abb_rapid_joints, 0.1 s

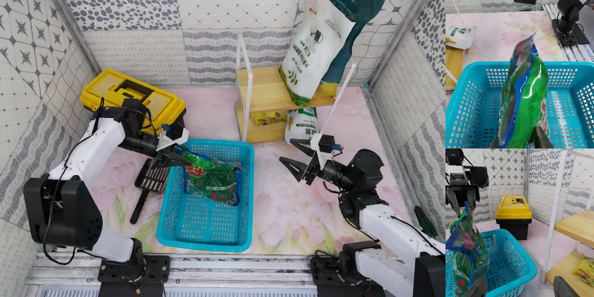R joints 8 58 16 44 -50 0, 264 -132 228, 52 86 1, 86 -52 2, 64. L joints -5 86 71 -74 59 90, 250 143 215, -6 -86 -50, -100 7 0, 27. Camera -127 25 842, 55 3 -84, 2 -100 -3
T_ROB_R: MoveAbsJ [8.4,57.9,16.0,43.7,-50.4,-0.4], vmax, fine, tool0;
T_ROB_R: g_MoveTo 63.9;
T_ROB_L: MoveAbsJ [-4.5,85.9,71.0,-73.6,59.1,89.6], vmax, fine, tool0;
T_ROB_L: g_MoveTo 27.2;

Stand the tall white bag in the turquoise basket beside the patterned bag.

T_ROB_R: MoveAbsJ [4.7,53.6,23.8,34.3,-46.5,3.4], vmax, fine, tool0;
T_ROB_R: g_MoveTo 64.9;
T_ROB_L: g_MoveTo 0.0;
